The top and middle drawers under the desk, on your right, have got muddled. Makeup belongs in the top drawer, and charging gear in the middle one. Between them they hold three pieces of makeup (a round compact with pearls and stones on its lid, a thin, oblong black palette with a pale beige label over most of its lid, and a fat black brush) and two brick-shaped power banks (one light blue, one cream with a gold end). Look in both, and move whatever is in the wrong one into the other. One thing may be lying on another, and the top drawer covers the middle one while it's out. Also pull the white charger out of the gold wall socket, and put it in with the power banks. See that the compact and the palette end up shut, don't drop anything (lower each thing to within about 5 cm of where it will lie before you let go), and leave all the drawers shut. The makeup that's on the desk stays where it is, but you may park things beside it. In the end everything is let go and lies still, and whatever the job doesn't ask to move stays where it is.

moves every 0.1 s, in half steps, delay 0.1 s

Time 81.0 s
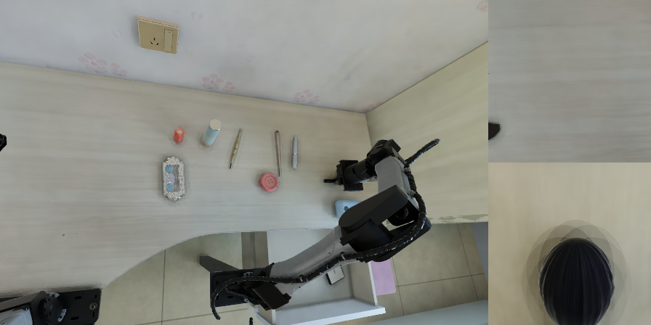C566 R646676295513599500503500400012 L435602282500588547600499502093

R500498502502500500488
R500498502500500500488
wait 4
R498470500
R494440500
R486392493
R479352485
R468358434
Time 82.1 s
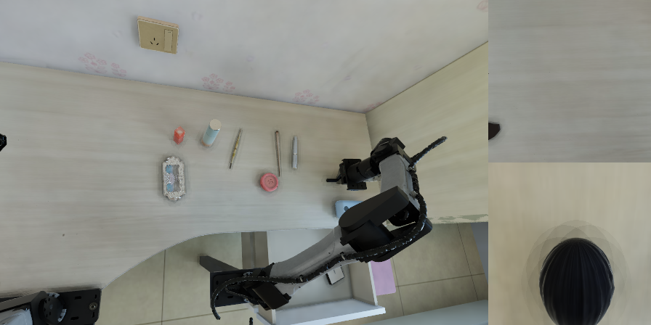C566 R645671294512599499503498400013 L435602282500588547600499502093

R462374387
R454430345
R464478327
R471524338
R478542358506496496490
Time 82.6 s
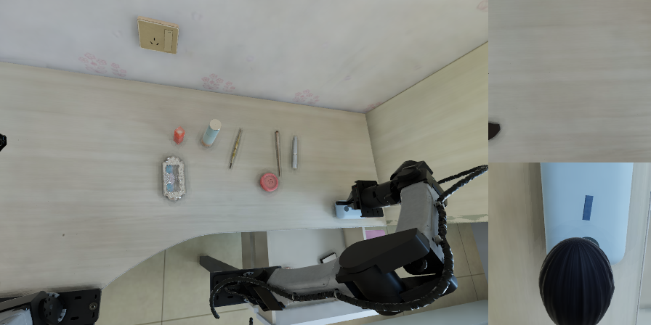C566 R637656268511599496500496400013 L435602282500588547600499502093

R486564381511492493490
R495578397513492489490
R501602422513490487490
R508618438513490485490
R519630461513488483490
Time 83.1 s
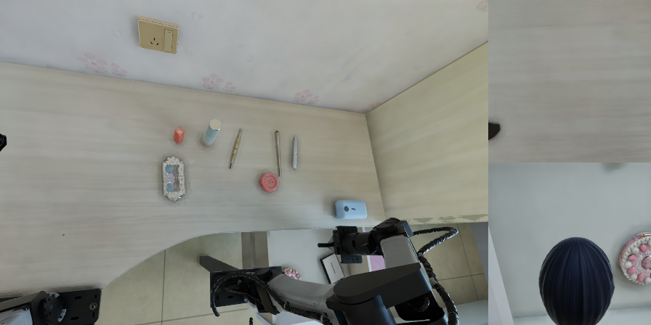C566 R629675239506600494498495400013 L435602282500588547600499502093

R526642472513490483490
R529648484511492485490
R531642492513492483490
R538614507513494481490
R541592513511494479490
